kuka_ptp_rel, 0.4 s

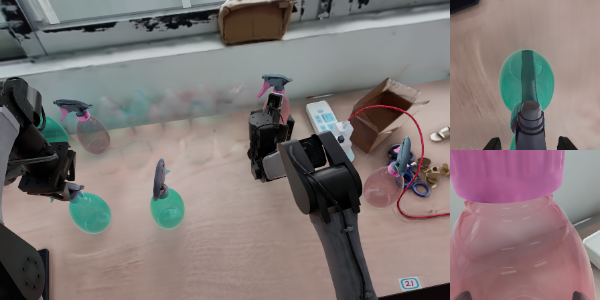R joints 9 144 84 48 38 7, 617 -240 45, 85 -50 -18, -50 -86 1, 76. L joints 8 117 117 -88 1 -75, 389 286 169, 2 0 -100, 99 -13 2, 45. Camera 5 -9 713, 61 -7 -79, -16 -99 -4

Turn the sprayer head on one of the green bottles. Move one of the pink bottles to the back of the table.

R: PTP_REL {A1 0.61, A2 2.63, A3 2.05, A4 1.42, A5 1.59, A6 0.50}
R: GRIP(69.5)
L: GRIP(46.0)
